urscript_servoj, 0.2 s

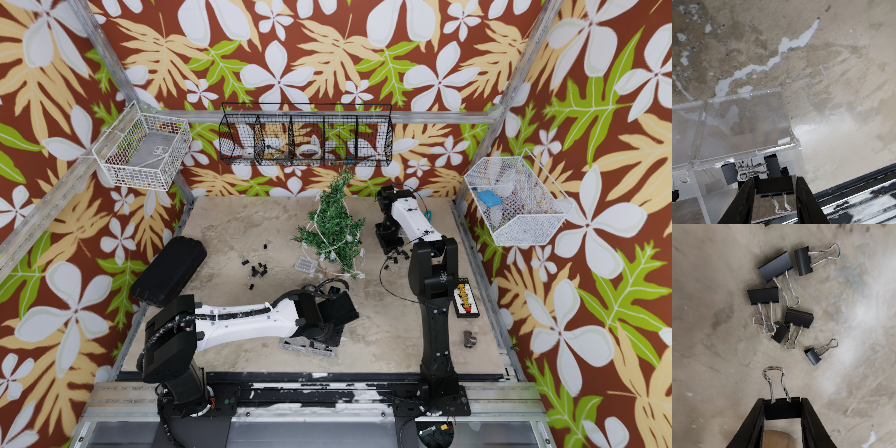R joints 10 132 119 -77 0 84, 443 -227 73, -1 1 -100, -96 -26 1, 25. L joints -69 101 72 -47 -9 -50, 156 -34 80, 22 -16 -96, -35 -93 7, 26. Camera -116 -51 891, 64 0 -77, 0 -100 0
servoj([0.1681, 2.3028, 2.0727, -1.3361, 0.0019, 1.4744]) # right
rq_move(184) # right
servoj([-1.1971, 1.7702, 1.2613, -0.8269, -0.1593, -0.8686]) # left
rq_move(183) # left

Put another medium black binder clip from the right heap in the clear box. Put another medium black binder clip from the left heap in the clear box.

rq_move(220) # right
servoj([-1.1860, 1.7930, 1.2047, -0.7525, -0.1355, -0.8426]) # left
rq_move(222) # left
